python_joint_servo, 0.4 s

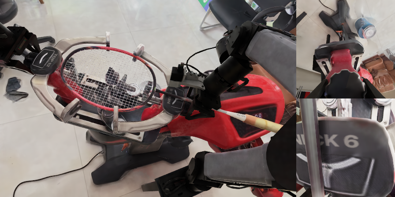R joints -29 83 59 -78 -16 -85, 190 -274 1030, -5 35 -93, 81 -54 -25, 74. L joints -6 138 131 -85 23 -60, 450 121 1022, -8 -37 -93, 82 -55 15, 59. Camera 47 -6 1479, 39 -30 -87, -34 -92 17
right.servo_j([-0.502, 1.454, 1.028, -1.354, -0.280, -1.477])
right.gripper.move(0.074)
left.servo_j([-0.097, 2.407, 2.291, -1.485, 0.395, -1.051])
left.gripper.move(0.059)

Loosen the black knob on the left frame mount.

right.servo_j([-0.502, 1.455, 1.018, -1.334, -0.284, -1.477])
right.gripper.move(0.050)
left.servo_j([-0.106, 2.408, 2.292, -1.486, 0.388, -1.070])
left.gripper.move(0.088)
